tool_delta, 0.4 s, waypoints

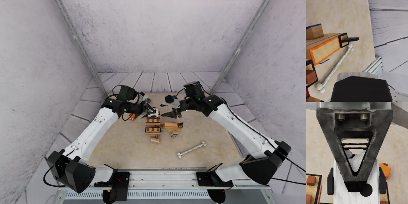R 55 448 328, -88 47 8, -3 -22 97, 57. L -2 479 332, 85 51 14, 53 -83 -15, 32. Camera 784, 0 76 65, 100 0 0

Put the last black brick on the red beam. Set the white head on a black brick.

R500500500500500500501 L500507498498501502468
